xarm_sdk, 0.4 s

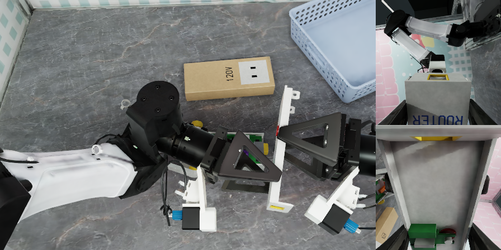R 226 -83 231, 17 98 -4, -12 6 99, 72. L 173 -55 223, -41 -91 -1, 12 -5 -99, 72. Camera -1 5 713, 47 11 -88, 6 -99 -9
right.set_servo_cartesian([225.8, -82.9, 231.1, 92.1, 7.6, 170.4])
right.set_gripper_position(663)
left.set_servo_cartesian([172.5, -55.3, 223.1, -90.3, 7.1, 155.7])
left.set_gripper_position(662)

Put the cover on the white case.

right.set_gripper_position(843)
left.set_servo_cartesian([171.5, -54.2, 223.0, -90.3, 7.2, 155.7])
left.set_gripper_position(585)
